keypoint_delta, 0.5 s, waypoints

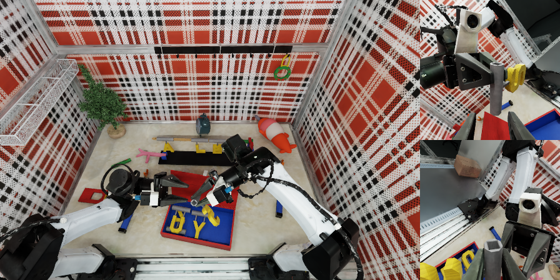R -35 565 253, -85 32 -42, -53 -53 66, 18. L -81 594 288, 97 -11 -21, -8 68 -73, 37. Camera 882, 0 76 65, 100 0 0

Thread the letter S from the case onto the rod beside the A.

R502490496495490499501492493 L500500500500504497501498504
